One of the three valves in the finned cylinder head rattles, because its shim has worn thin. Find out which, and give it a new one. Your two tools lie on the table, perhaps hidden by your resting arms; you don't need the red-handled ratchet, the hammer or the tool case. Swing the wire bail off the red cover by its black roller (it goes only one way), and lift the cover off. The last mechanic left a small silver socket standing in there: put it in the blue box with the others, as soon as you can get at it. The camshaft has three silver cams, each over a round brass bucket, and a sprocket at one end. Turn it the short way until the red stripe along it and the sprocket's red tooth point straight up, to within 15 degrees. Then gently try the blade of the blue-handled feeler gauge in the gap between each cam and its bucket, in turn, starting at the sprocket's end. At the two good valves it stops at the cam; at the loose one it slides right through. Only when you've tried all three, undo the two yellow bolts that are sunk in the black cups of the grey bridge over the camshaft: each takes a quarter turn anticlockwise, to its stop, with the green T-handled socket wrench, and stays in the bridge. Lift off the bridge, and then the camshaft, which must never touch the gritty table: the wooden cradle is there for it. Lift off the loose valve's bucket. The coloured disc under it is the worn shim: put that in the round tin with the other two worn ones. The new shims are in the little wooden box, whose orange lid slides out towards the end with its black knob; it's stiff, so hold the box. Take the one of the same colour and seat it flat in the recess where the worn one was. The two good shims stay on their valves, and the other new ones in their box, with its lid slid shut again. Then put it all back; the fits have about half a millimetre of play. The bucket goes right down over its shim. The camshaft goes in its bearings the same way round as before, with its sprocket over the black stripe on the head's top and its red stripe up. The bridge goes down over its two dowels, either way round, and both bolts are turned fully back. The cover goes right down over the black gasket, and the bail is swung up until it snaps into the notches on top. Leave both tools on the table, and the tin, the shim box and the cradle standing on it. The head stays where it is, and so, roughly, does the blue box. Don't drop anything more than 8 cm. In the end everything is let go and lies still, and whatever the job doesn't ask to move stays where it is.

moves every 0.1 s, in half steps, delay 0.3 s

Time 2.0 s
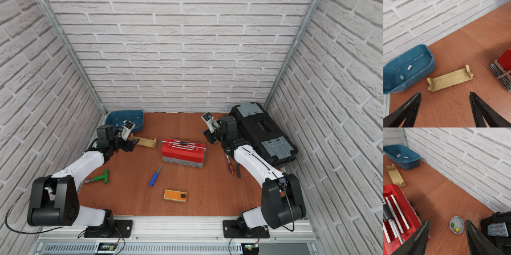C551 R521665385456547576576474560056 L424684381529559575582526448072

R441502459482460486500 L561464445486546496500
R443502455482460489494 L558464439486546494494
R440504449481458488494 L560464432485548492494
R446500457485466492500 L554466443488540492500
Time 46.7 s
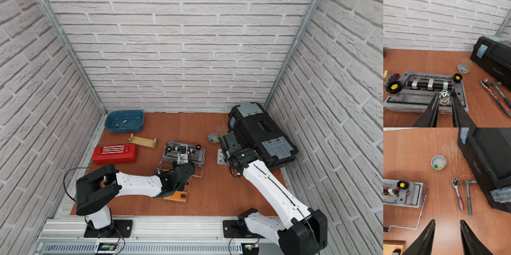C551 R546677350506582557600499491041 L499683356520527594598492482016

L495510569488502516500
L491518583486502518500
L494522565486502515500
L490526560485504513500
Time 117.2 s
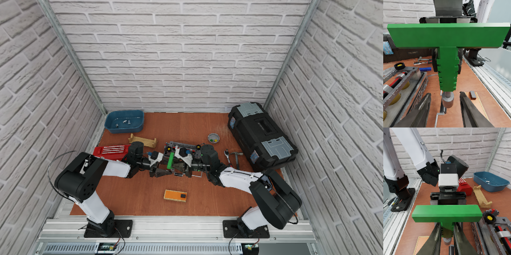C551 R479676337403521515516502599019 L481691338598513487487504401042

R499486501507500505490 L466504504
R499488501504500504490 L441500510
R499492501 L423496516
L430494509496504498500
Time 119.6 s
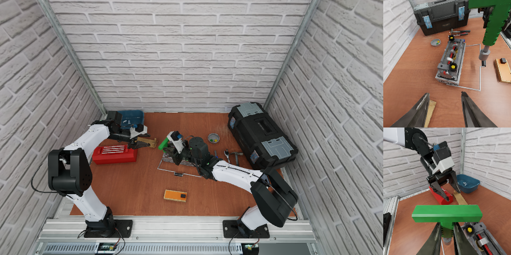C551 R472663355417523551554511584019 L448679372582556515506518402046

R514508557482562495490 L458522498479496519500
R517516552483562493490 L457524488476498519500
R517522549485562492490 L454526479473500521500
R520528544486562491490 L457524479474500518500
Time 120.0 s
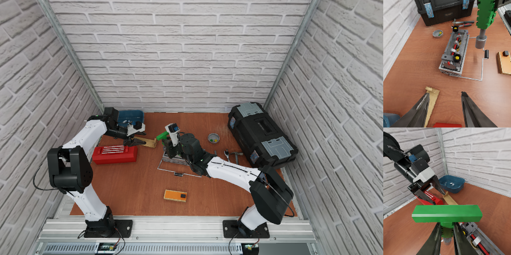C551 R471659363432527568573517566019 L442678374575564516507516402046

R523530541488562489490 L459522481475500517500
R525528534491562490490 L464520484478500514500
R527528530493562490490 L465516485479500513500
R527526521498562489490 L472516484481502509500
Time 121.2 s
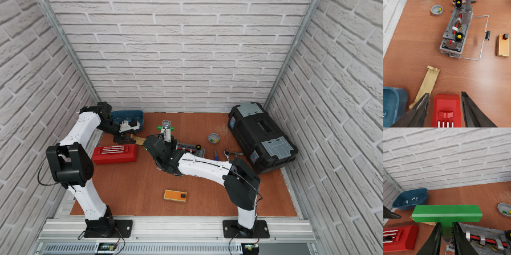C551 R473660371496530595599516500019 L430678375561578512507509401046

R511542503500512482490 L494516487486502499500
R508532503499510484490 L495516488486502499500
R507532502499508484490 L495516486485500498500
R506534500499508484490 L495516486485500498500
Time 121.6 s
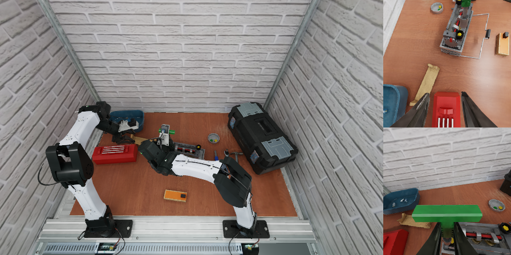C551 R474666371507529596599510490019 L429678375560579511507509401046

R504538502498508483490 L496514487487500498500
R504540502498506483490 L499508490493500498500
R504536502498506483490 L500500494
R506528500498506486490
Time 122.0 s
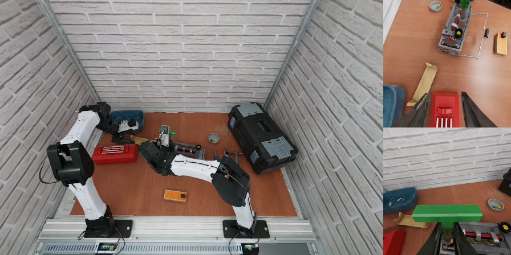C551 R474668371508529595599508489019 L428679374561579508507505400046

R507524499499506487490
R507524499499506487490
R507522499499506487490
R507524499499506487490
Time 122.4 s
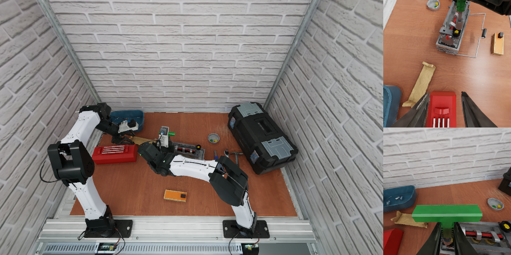C551 R474670371509529595599506489019 L428680373561579506507502400046

R506520500499506487490
R504512499500504492490
hold
R503496500
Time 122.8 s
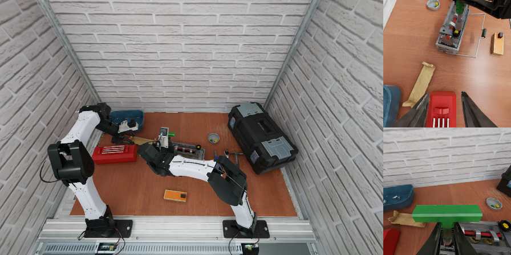C551 R474672371511529595599503488019 L428680373561579506507502400046

R503496500
hold
hold
hold
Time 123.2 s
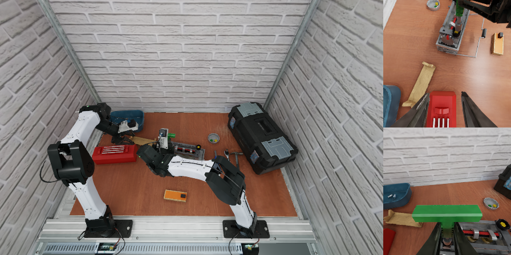C551 R475673371513529595599500486019 L428680373561579506507502400046

R499502501
R499504501
R497508500499498499490
R497512500
R496514501497498497490
R496518501
R496522501
R496524501496498496490
R496526501496498496490
R494526503496498496490
R496522504
R497520506
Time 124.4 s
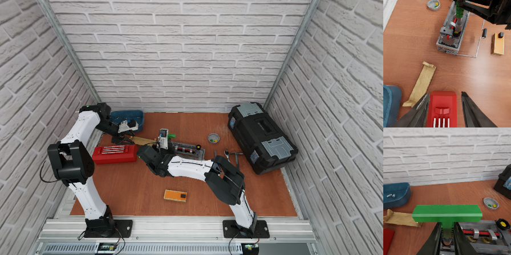C551 R475674371514529595599500486019 L428680373561579506507503400046

R496522501502498496490
R493522498506498495490
R495520494510498493490
R496520490512500492490
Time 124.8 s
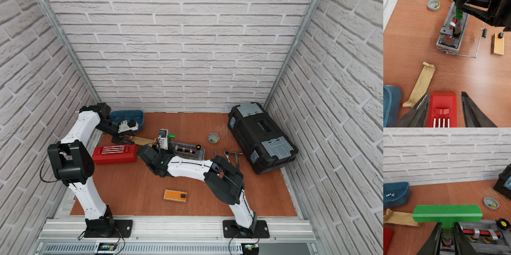C551 R474675371514529595599499486019 L428680373561579506507503400046

R498520491509500495490
R499520496504500496490
R499520499
R499520499
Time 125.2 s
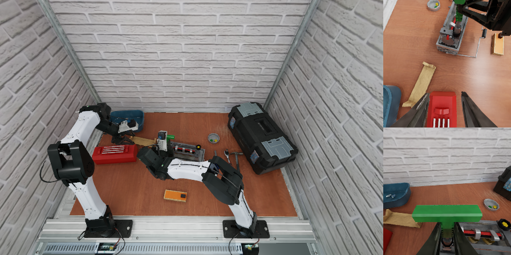C551 R474675371514524596599498486019 L428680373561579506507503400046

R500522497
R500522497
R500520497
R499520499
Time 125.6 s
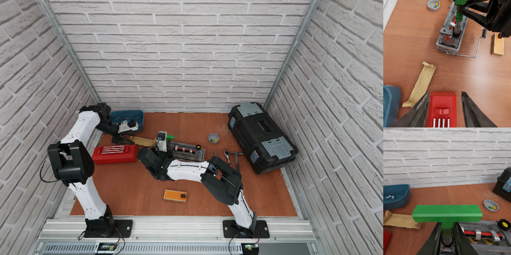C551 R474675371515522596599498485019 L428680373561579506507503400046

R499514499
R499508499
R499504499
hold
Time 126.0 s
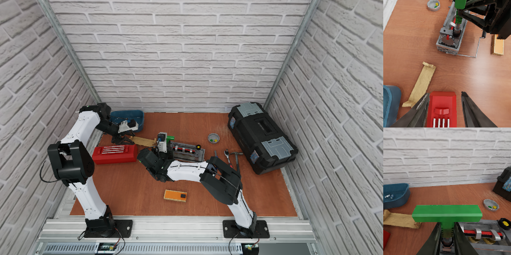C551 R474677371515522596599498485019 L428680373561579506507503400046

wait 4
R501508501501494501490
R506512503501488504490
R504512504500488503490
R503510506497474500490
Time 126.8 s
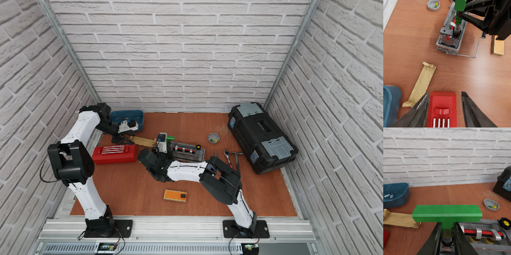C551 R474678370515522597599498486019 L428680373561579506507503400046

R498510507494462497490
R497512506494448497490
R493510507495444494490
R491512505496442493490
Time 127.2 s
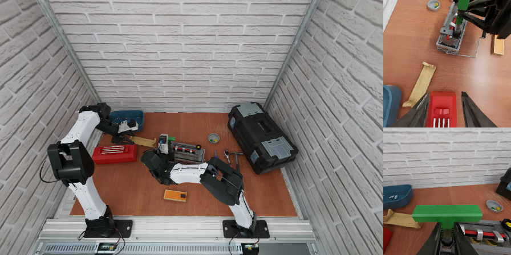C551 R474678370506519598600502494019 L428680373561579506507503400046

R490512504496442490490
R491512502498442491490
R491512502498442491490
R494512503496442493490
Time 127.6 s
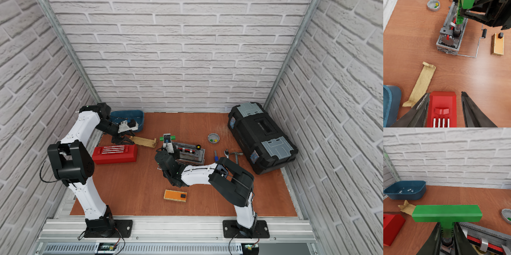C551 R474678370480520596598502520019 L428680373561579506507503400046

R493512501496440493490
R494512500497440494490
R494512500497440494490
R493512498497442494490
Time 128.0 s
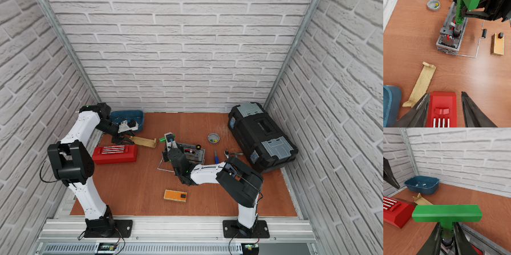C551 R473678370455520587589500546019 L428680373561579506507503400046

R494512497499442496490
R494512497499442496490
R496512496499442496490
R496512496499442496490
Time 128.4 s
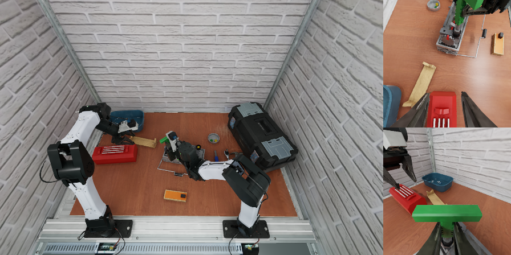C551 R472678370433520572573500568019 L428680373561579506507503400046

R494512497499442496490
R496510496499442496490
R499506496500442497490
R499506496500444497490
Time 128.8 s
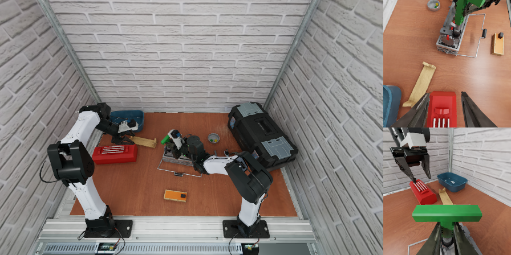C551 R472677370418520553554500584019 L428680373561579506507503400046

R499506496500444497490
R499506496499452499490
R502504496500460500490
R503504497500470500490
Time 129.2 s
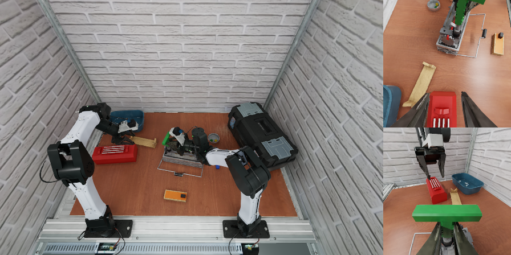C551 R471677369405520525526500597019 L428680373561579506507503400046

R503504500500478500490
R503504500499486499490
R503504503499492499490
R504504504
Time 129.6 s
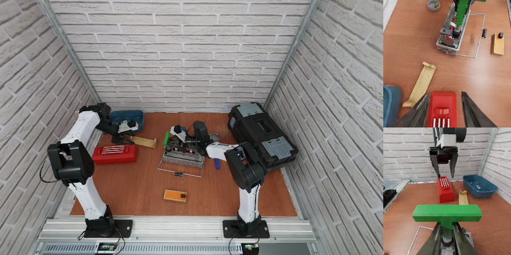C551 R471677369402519510510499600019 L428680373561579506507503400046

R505504506
R503502503496510498490
R500500500497526500490
R501500501497526500490
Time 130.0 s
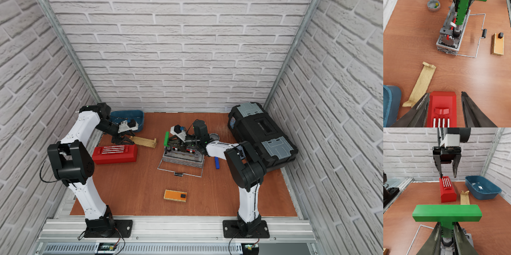C551 R471677369402520507507498600019 L428680373561579506507503400046

R501500501497522500490
R501502504494514500490
R501500501496510498490
R500500500496508498490
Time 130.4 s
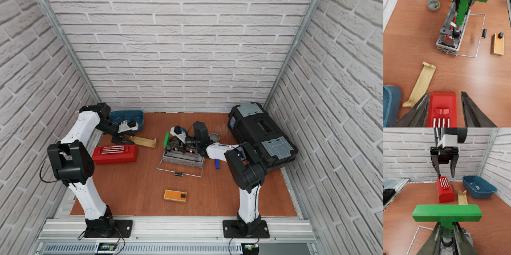C551 R471677369403519514514498599019 L428680373561579506507503400046

R500500500497508497490
R500502500497506497490
R501494501501504501490
R501488501503502503490
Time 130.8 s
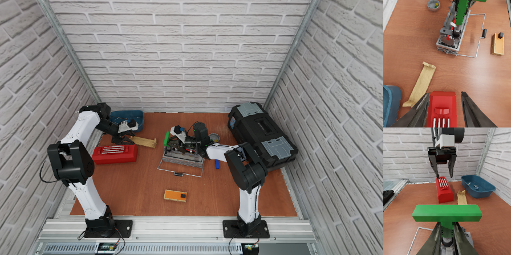C551 R471677369403519516516499599019 L428680373561579506507503400046

R501480501505502506490
R503472500507500507490
R503458497510500508490
R504444496514498509490
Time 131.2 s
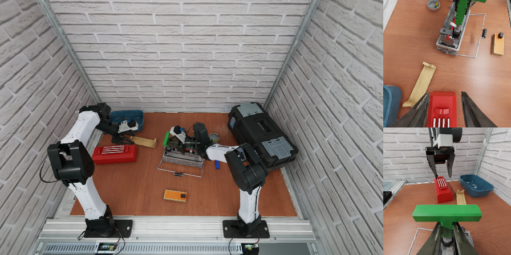C551 R471677369404519518518499598019 L428680373561579506507503400046

R504446496514498509490
R506446497512496511490
R504448499512496511490
R503448497512496511490
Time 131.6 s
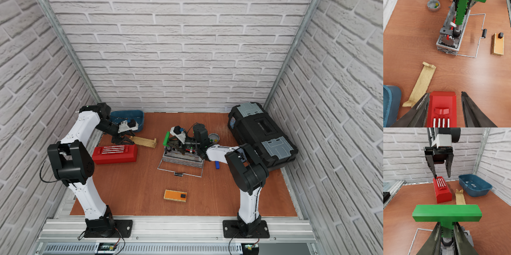C551 R472677369404520520520499598019 L428680373561579506507503400046

R504448499512496511490
R504448499512496511490
R504450499512494511490
R500462497510494508490
R500478500507496505490
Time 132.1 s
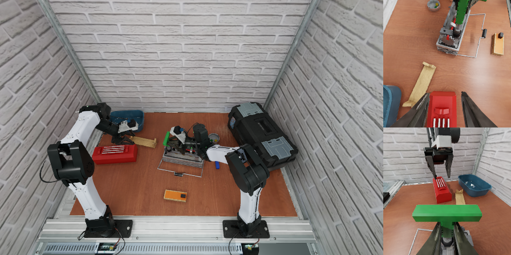C551 R472676369404519520520498598019 L428680373561579506507503400046

R500490503
R501492504
R498494504
R498494504
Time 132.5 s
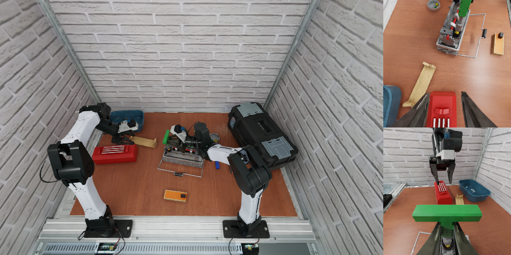C551 R472672368403515519518496598019 L428680373561579506507503400046

R498496504
R497496503
hold
hold
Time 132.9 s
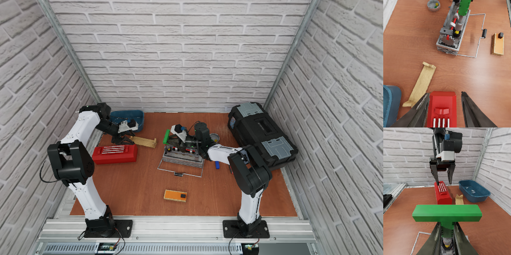C551 R472671368403515519518495598019 L428680373561579506507503400046

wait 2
R501486501501502501490
R504470502506504503490
R506448497508506506490
R506430492512506508490
R507446502504516504490
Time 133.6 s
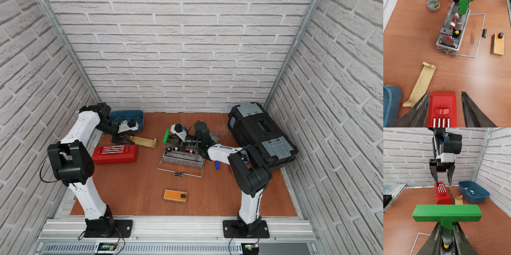C551 R472670368403514519518494598019 L428680373561579506507503400046

R506472513496526501490
R509500525485538498490
R510516529478546496490
R518524529473550494490
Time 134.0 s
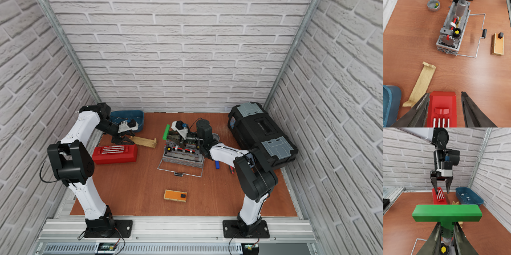C551 R473660368403509523522488597019 L428680373561579506507503400046

R527530530472554496490
R535534530472556496490
R540538529472558496490
R545538526473558497490
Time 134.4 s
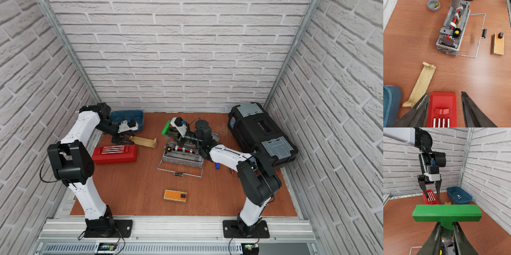C551 R474657372410510543543494590019 L428680373561579506507503400046

R551536524473560497490
R557536521476560497490
R563536519477560499490
R569536514480562499490
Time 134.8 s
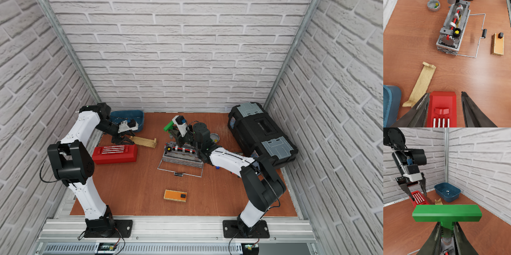C551 R479658376424516563564501577019 L428680373561579506507503400046

R573536509482562500490
R576532504484562501490
R581528500487562501490
R585526496490562501490
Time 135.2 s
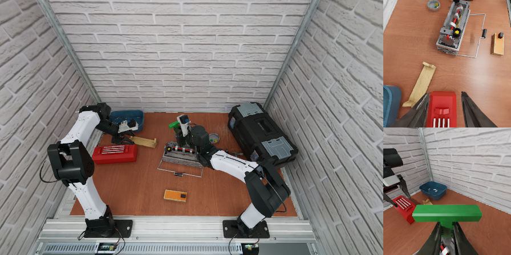C551 R485659379440520578580506560019 L428680373561579506507503400046

R588526490491562502490
R591524485493562501490
R593522481494562500490
R595520477497562500490
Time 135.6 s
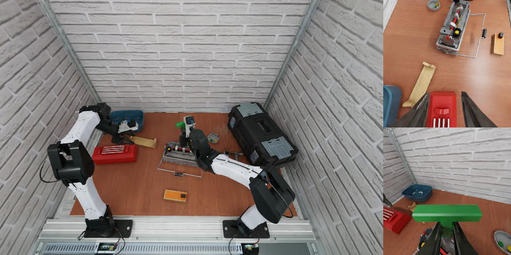C551 R496659379466522591594510533019 L428680373561579506507503400046

R593520472499560499490
R582532475497552494490
R571542477496546493490
R549556486492534488490
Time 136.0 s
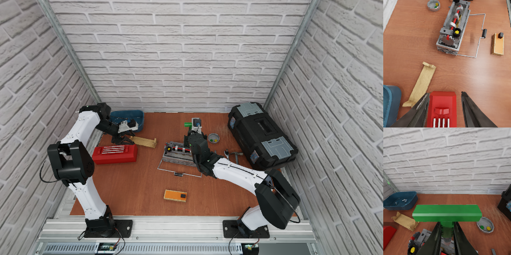C551 R507658376490521597599512508019 L428680373561579506507503400046

R532562490491524487490
R519566494488516487490
R512572495487510485490
R509566492487508485490
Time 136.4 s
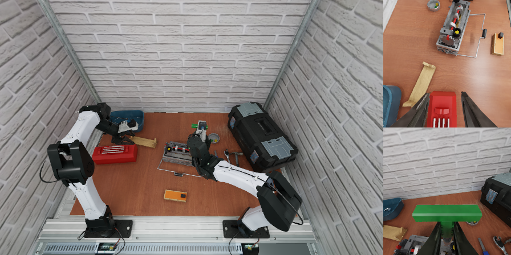C551 R514659374506520598599512492019 L428680373561579506507503400046

R509562492487506485490
R507562493487506485490
R507564493488506484490
R506566495488506484490
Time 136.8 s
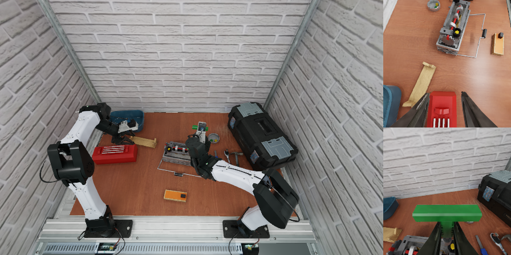C551 R514663375508522597599509489019 L428680373561579506507503400046

R507560493489506485490
R509552492491506487490
R510546491492506488490
R510544491492506488490
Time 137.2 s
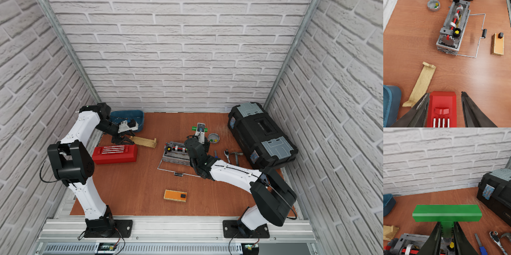C551 R513667375509524597599506489019 L428680373561579506507503400046

R510544491493506490490
R510544491493506490490
R507536493493504493490
R504518496496504496490
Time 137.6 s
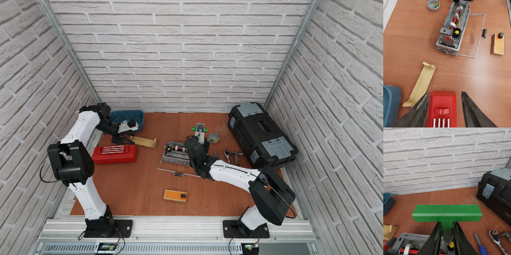C551 R514667375510525596599505489019 L428680373561579506507503400046

R503504497
hold
hold
hold
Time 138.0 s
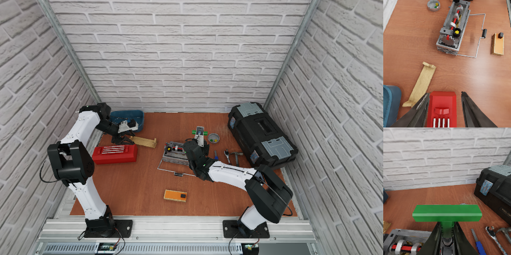C551 R514672374513527595599501487019 L428680373561579506507503400046

hold
hold
hold
hold
